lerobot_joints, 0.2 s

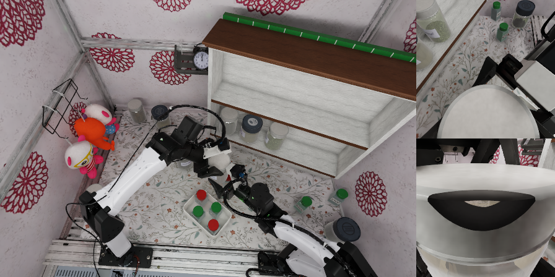R joints 40 67 26 35 -8 1, 274 -41 229, 67 74 -9, 74 -67 0, 93. L joints -37 99 103 -56 33 35, 279 -33 291, 6 -74 -66, -100 -8 0, 80. Camera -91 -3 982, 57 2 -82, 5 -100 1
{"right_j1.pos": 40.2, "right_j2.pos": 66.9, "right_j3.pos": 26.4, "right_j4.pos": 34.8, "right_j5.pos": -7.5, "right_j6.pos": 0.6, "right_grip.pos": 100, "left_j1.pos": -37.3, "left_j2.pos": 99.5, "left_j3.pos": 103.3, "left_j4.pos": -56.3, "left_j5.pos": 33.4, "left_j6.pos": 35.2, "left_grip.pos": 86}

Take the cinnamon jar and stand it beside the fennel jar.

{"right_j1.pos": 40.6, "right_j2.pos": 67.4, "right_j3.pos": 26.8, "right_j4.pos": 35.5, "right_j5.pos": -6.4, "right_j6.pos": 0.8, "right_grip.pos": 100, "left_j1.pos": -37.3, "left_j2.pos": 99.5, "left_j3.pos": 103.3, "left_j4.pos": -56.3, "left_j5.pos": 33.4, "left_j6.pos": 35.2, "left_grip.pos": 71}
